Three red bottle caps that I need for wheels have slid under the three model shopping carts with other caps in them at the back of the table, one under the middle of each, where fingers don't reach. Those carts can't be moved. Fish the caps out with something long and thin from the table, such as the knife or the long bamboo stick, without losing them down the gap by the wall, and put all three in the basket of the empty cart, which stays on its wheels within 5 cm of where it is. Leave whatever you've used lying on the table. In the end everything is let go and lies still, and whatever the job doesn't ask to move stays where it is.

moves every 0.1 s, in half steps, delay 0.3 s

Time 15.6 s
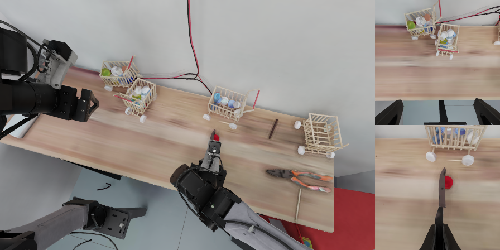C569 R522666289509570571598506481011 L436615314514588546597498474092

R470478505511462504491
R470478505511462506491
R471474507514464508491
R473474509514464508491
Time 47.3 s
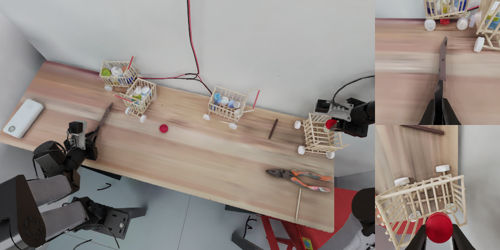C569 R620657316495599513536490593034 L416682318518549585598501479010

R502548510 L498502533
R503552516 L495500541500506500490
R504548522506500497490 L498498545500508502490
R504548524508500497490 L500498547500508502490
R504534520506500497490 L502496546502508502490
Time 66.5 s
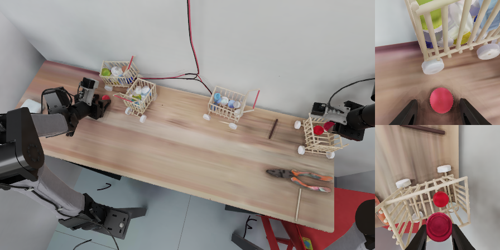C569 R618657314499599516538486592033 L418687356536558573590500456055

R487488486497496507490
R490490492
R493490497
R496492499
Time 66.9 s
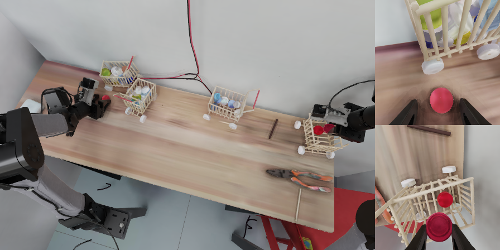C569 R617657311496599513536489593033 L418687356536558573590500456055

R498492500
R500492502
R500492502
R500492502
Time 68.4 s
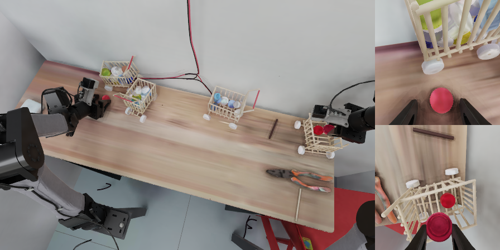C569 R616656311495599513535490593033 L418687356536558573590500456055

R503516504 L507504503
R503532508 L511508504
R506548509 L509506504
R504564509 L503502506
R504570509 L497500505500496500460
R504570513 L494500503500496500460
R506558511 L494500503500496500463
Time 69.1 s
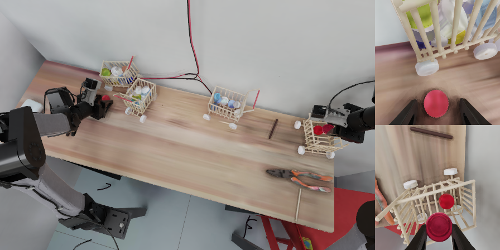C569 R616659311495599513535489593033 L420688356538559572589499454055

R506548509 L494500503500496500471
R503542504496500501514 L494470503500496500471
R500542500494500501510 L494440503500498500471
R499542496494500501508 L494422503
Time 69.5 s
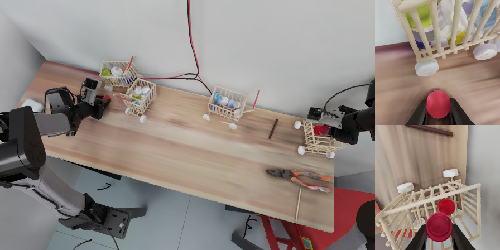C569 R617663313496599516535487593033 L420688356538558572589499454030

R499542496494500501500 L499404486
R499538496494500501500 L505396471503502504490
R502526500 L504420469
R503498495 L512452443494504503490
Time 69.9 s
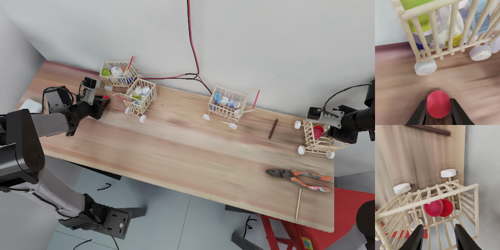C569 R617665313496599515535487593043 L421682355538559571589497455030

R504474489498500500500 L520484419491506504490
R503448483 L525492400489508504490
R501444484 L517482426495508505490
R501430482502500500500 L516476430499510506490
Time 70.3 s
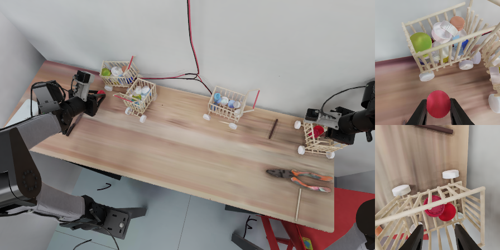C569 R617666313496599515535487593043 L422673349538559571589498454030

R498424476 L519480423497510505490
R497410474 L526484406495510505490
R498414478 L521480427496510503490
R482426481504500499500 L530482432498512502490
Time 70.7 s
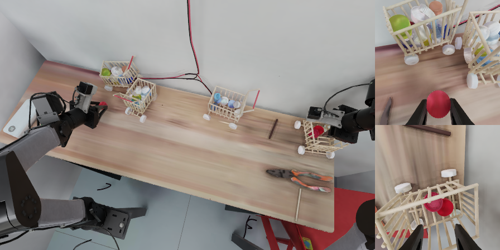C569 R617662313496599515535488593043 L426673338538562568588498452030

R464442482 L542488427496512503490
R453444486504500501500 L552492417494512501490
R442444492 L566488429496514503490
R436446495 L573492440496510503490
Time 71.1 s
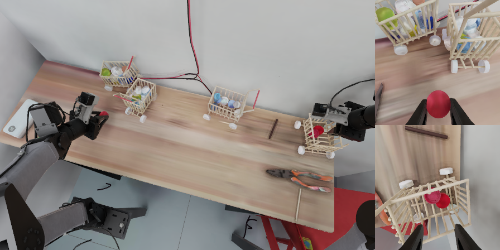C569 R617656313496599516535487593043 L429671329539563567587499450030

R436454493504504501500 L576500446494508501490
R455462488502506500500 L546502461494500501490
R459462487502508500500 L539500471494496501490
R460458493504508499500 L548498473496496501490
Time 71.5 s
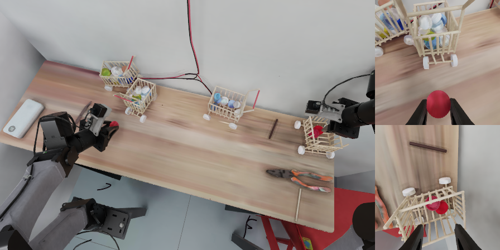C569 R610653315496598518533485593043 L441669319545563563581500442030

R452458494504508499500 L567496468496500501490
R458458493504506497500 L547494479
R459456495506506497500 L543492488502492502490
R459454495506508497500 L549494491502492502490
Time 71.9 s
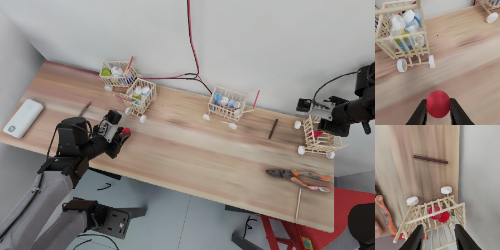C569 R603653316495598517534486593043 L452670313548565559578499437030

R453452498508508497500 L567490490506496501490
R463452497508506499500 L545480504510492498490
R481452493508506499500 L545484514512490498490
R496454491508508499500 L554486519511490496490
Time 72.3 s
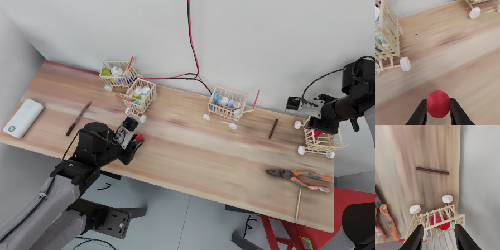C569 R596653317495598517533486593043 L464672307550568553574497433030

R501454492508506497500 L574488515511496496490
R501454492508506497500 L555476521513494494490
R503454491508506497500 L559466534517492491490
R503458491508504499500 L571458542520492488490
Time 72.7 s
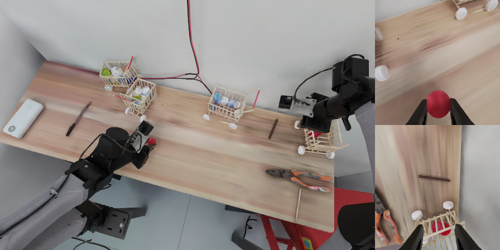C569 R592653318495598516533486593043 L474675304551569551572498431030

R501470492 L593460542520498488490
R499486496 L575454543520496486490
L577452545521496484490
R500506500 L583452544521496484490
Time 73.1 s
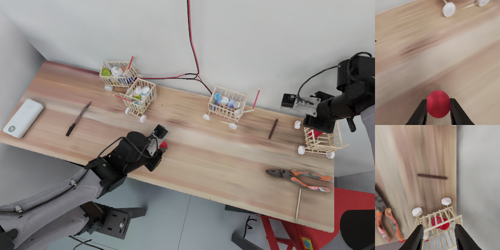C569 R592647317496598521535482592043 L485679303551571548570498428030

R500506502 L599460541520500484490
R500506502 L580456538518498485490
R500506502 L580456540518498485490
R500508502 L586456539518498485490
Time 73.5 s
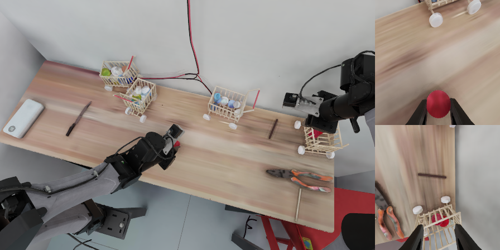C569 R592646317496598521535482592043 L495680305553569549568499427030

R500508502 L600464537518500485490
R500508502 L581462532516500485490
R500506502 L577466533516498485490
R500506502 L584470536516500485490
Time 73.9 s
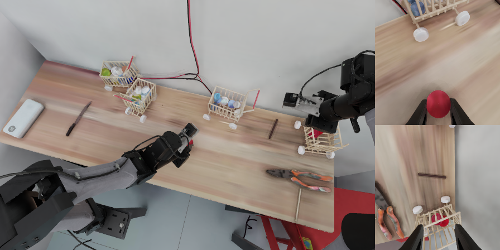C569 R592646317496598521535482592043 L507680307556567548566499425030

R500506502 L569482532514498487490
R500506502 L545490526514496487490
R498506502 L523490526512494488490
R500506502 L517494525512494488490
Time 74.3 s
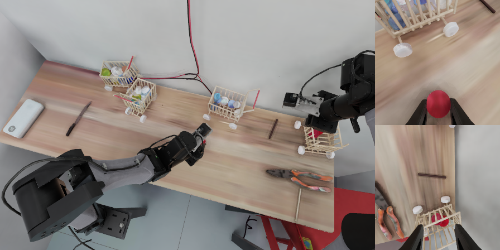C569 R592646317496598521535482592043 L518683308559565548563499422030

R500506500 L512500522510494490490
R500506500 L510506521511494492490
L506498519509494492490
L505488517509494494490
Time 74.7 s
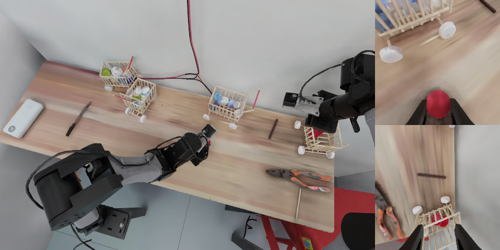C569 R592646317496598521535482592043 L521686309561563548563499422030

L501488514508496497521
L498490513506496497521
L500488512506496497518
L498490513506496497500
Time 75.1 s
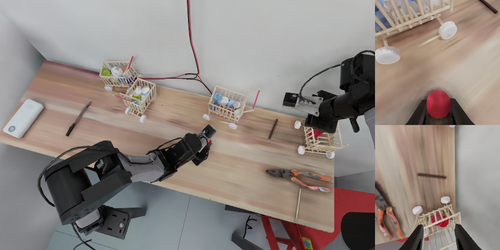C569 R592646317496598521535482592043 L523688310562561549563499422030

L498490513506496497500
L500492510506496499500
L499494508
L499496506
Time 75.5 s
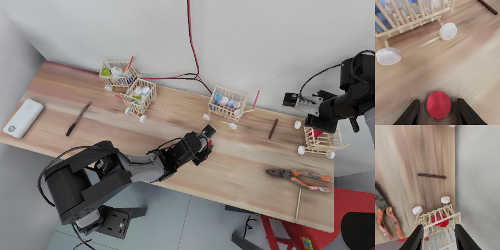C569 R592646317496598521535482592043 L523687310562560551563499423049

R474506492499512506500 L498468502
R451508487501522514500 L498438500
R446506483501526516500 L498426500
R433484490510532521500 L480408500494496503508
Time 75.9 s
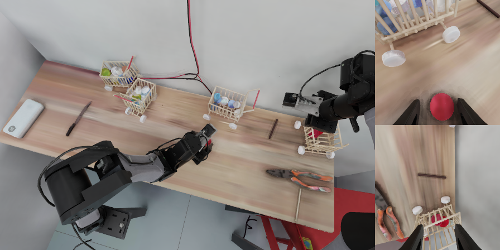C569 R592646317496598520536482592043 L522687311561559552565500424049

R430462494518536523500 L463410497490494510508
R434454496520536523500 L454426492486494513500
R432456496518536523500 L435440491481490518511
R435464500516536523500 L421456488476488523511
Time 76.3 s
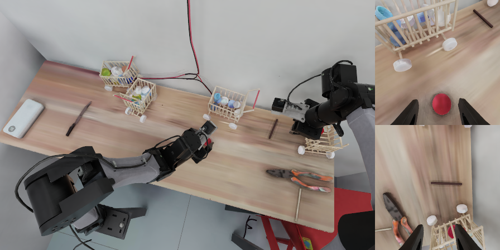C569 R584654312491599513547492588043 L521676311561559553565501424056

R432470496514536524500 L410458484470486526505
R449466501516530520500 L430466484475490519500
R447464501516530520500 L427464481475490519511
R445464502518532521500 L422464473473490521511
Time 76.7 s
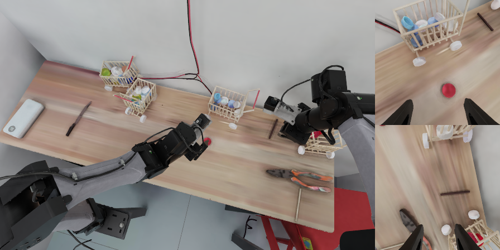C569 R575654310486598516560495580043 L511668311553567552569501428067

R435468498516532523500 L410452472471488521506
R445466502516526520500 L431454476476492514500
R443468508518526519500 L426458473476492514511
R438476507520526519500 L421464468473490517511
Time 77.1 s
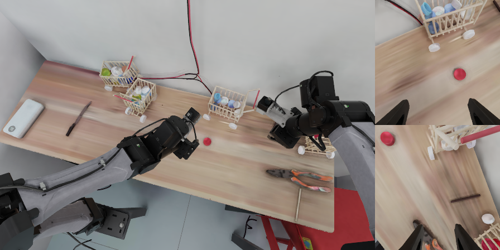C569 R568655307482597518570499572043 L501663310543575550574502433077

R425482503520528519500 L409456468471488518506
R441474509519522517500 L430456470477492510500
R440476519521522515505 L427458468479492508500
R437484522523524514505 L421462468479492508500
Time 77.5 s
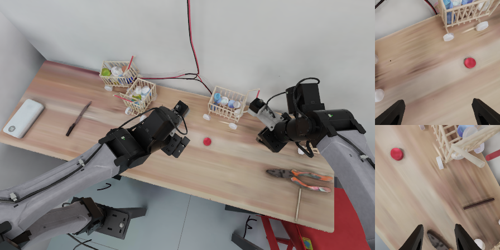C569 R559657305479596521576503565043 L490658310533582547579503438088

R424496518523524514500 L410454472479488508500
R440486517522520510500 L432456472483494505500
R444482526524520510505 L434458471486494502500
R443486531526522510505 L430462472486494501500
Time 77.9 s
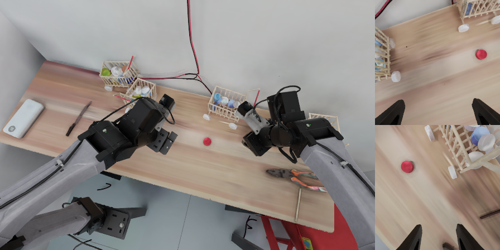C569 R549662304476594523580505559047 L479653310526586544584503446088

R432498529526522508500 L416458476488490500500
R440496525524518508500 L435456475492494499500
R443502531522520508505 L436456473491496497500
R449516534519522507505 L430458474491494497500
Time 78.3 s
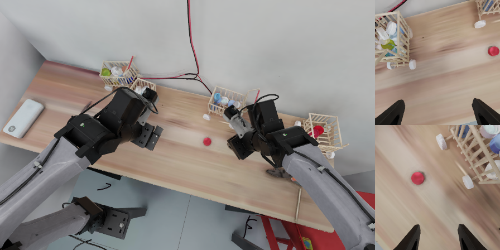C569 R541665304476593528583505556052 L469650311521588544588503452088

R445530532518522507500 L417454478491490497500
R456524526515516505500 L442460474493496497500
R467524530515514505500 L446460473493498495500
R480520538515514505500 L444460472493498495500
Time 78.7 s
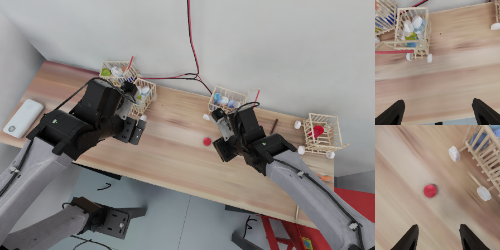C569 R530669305476591534586504552056 L455645313515588545593503463088

R482526538515512505500 L437458475493494495500
R486526533513510504500 L448458473495496495500
R485524529513508504500 L478468467495504493500
R485518529513508506500 L498476466493508493500
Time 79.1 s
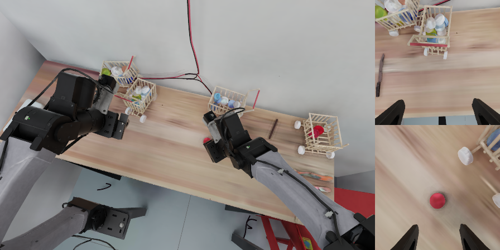C569 R526675306476590536587504549056 L444641314511588546596504471088

R489516528513508506500 L508480466495510493500
R490514526513506504500 L508480468495508493500
R490508524513506504500 L508482468495508493500
R492506522513506504500 L509482470495506493500
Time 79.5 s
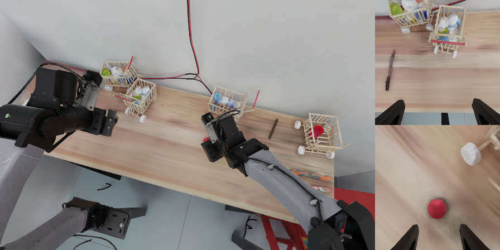C569 R525681307476590536588504548056 L440639314510588546596504472088

R493506519511506504500 L505484473497506494500
R493508519511506504500 L502492479497504496500
R493508518511506502500 L501500486
R493502518511506502500 L501502494
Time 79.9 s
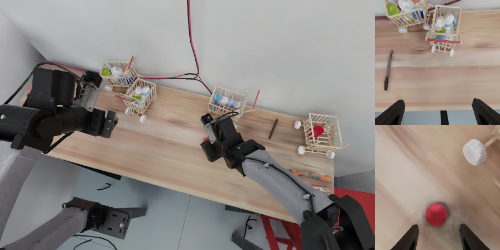C569 R525684308476590537588504548056 L441637312513588545595501470088

R495496517511506502500
R495492517511506504500
R495492515509506504500
R495492515509506503500
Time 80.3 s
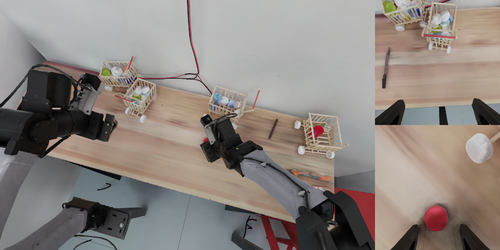C569 R525686309476590537588503548056 L441637310514589544595500469088

R495490515509506503500
R496492513509504503500
R498494511507502503500
R499496506
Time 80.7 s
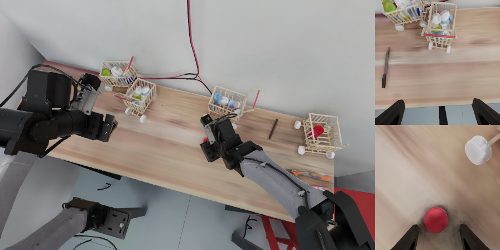C569 R525686309476589538588503547056 L441637310514589544595500469088

R499494504
R500496502
hold
hold
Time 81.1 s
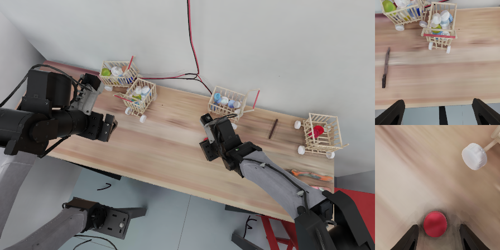C569 R524686311476588541589503546056 L441636310514589544595500469088

R498500498
R496504499
R494506499
R491510497
R493510497
R495510497
R500510498498500498460
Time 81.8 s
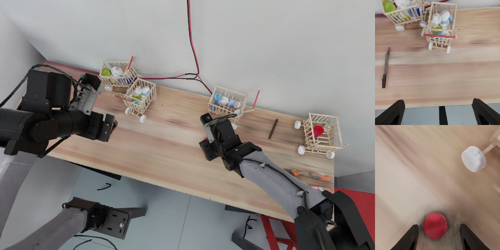C569 R524685311475587542589503546056 L441636310514589544595500469088

R500510498498500498460
R500510498498500498463
R500508498498500498472
R499508496498500498472
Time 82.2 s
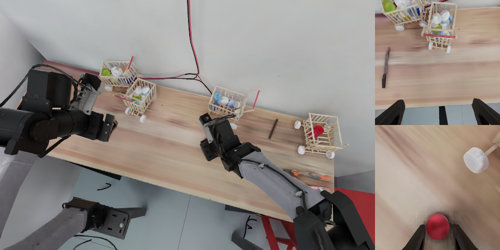C569 R523686311475587542589503546033 L441637310514589543595500469088

R499508496498500498472
R501508496
R501506496
R501468496
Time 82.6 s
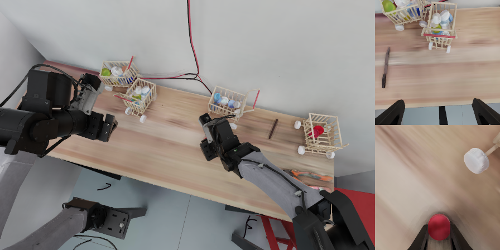C569 R523686311475587543589502546029 L441637310514589543595500469088

R501430496
R517400495496498499490
R532370498498496500490
R569354498500490500490
R561374501505490503490
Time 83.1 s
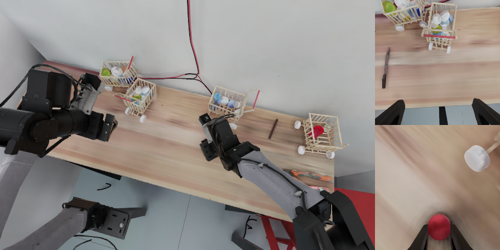C569 R523685310477589539589502546029 L441636310514589544595500469088

R582382495502486502490
R591392484498480500490
R604380481496474499490
R603376485500474500490
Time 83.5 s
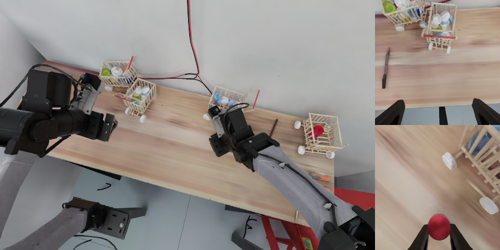C569 R532673310479590538589501545029 L441636310514589544595500469088

R589382486502472500490
R567400478502470500490
R565412480499466496490
R572416485501462494490
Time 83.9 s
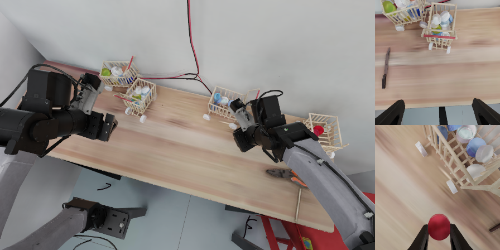C569 R551662311480593532587501550029 L441636310514589544595500469088

R559424489503466493490
R562444495502462489490
R565462498497456484490
R550470497498464488490
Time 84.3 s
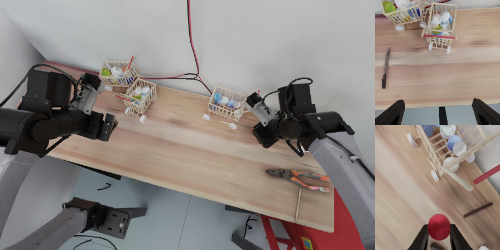C569 R562654312481594530581497559029 L441636310514589544595500469088

R559472501498462486490
R564468503499456482490
R553468503501464484490
R564470503501464482490
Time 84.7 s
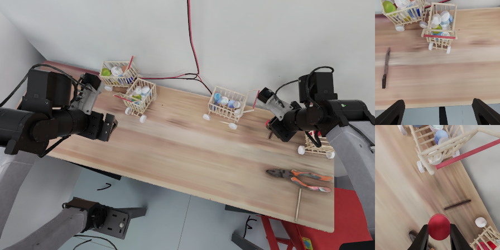C569 R570652314484595526571493570029 L441636310514589544595500469088

R571470501498460478490
R558470504499466482490
R569474500498466480490
R574476493496464480490
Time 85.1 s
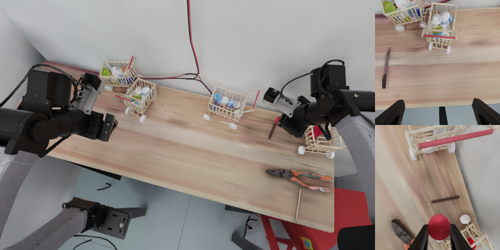C569 R579651319489596524557487581029 L441636310514589544595500469088

R564474493497470484490
R574478485496476489490
R579484474494480491490
R578484472495482493490
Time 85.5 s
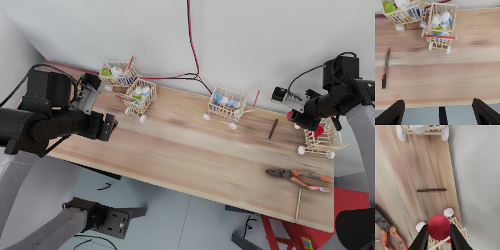C569 R589651322495597523545482587029 L441636310514589544595500469088

R586488468493486495490
R577490468494488499490
R569490467494490501490
R555488468494490503490
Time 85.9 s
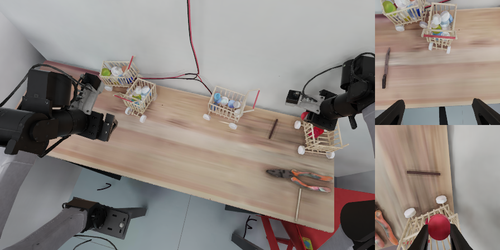C569 R601652321497598520540482590029 L441636310514589544595500469088

R532482474496490503490
R520484478496490503490
R515488479495492505490
R517492481495494505490
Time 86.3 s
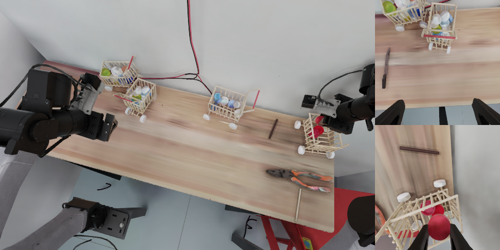C569 R611655318498598518539484591029 L441636310514589544595500469088

R518492478495494505490
R516488479497494505490
R513484481497494505490
R513484481497496505490
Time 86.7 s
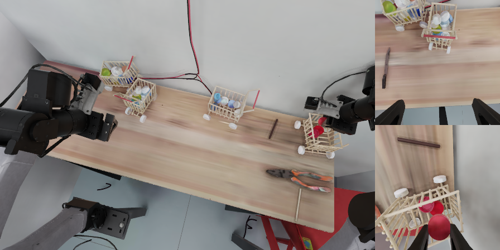C569 R614657318498599516537486592029 L441636310514589544595500469088

R513486481497496505490
R510484478497496505490
R507480481499496504490
R503476481499496504490
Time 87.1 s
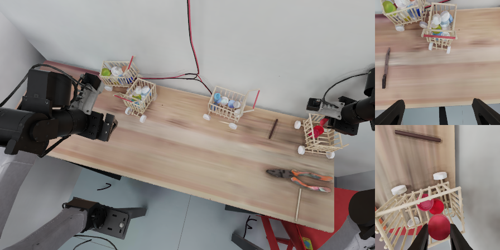C569 R616659318498599514537487592029 L441636310514589544595500469088

R501476482499496504490
R501476482499496504490
R501476482499496504490
R499478484
